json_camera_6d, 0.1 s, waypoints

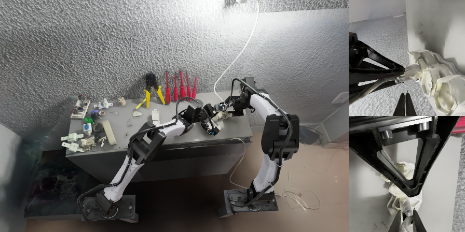R 266 -29 1079, -37 22 90, -14 -97 18, 13. L 224 -28 1078, 85 -21 49, -36 45 82, 0. Camera 996, -1 -50 -87
{"right": {"position": [0.266, -0.029, 1.079], "rotation": [-0.917, 0.057, -0.395, -0.138, -0.974, 0.179], "gripper": 0.013}, "left": {"position": [0.224, -0.028, 1.078], "rotation": [0.388, 0.870, -0.304, -0.361, 0.447, 0.819], "gripper": 0.000}}

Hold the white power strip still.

{"right": {"position": [0.279, -0.025, 1.077], "rotation": [-0.929, 0.038, -0.369, -0.116, -0.975, 0.191], "gripper": 0.000}, "left": {"position": [0.225, -0.017, 1.088], "rotation": [0.368, 0.873, -0.320, -0.368, 0.453, 0.812], "gripper": 0.000}}
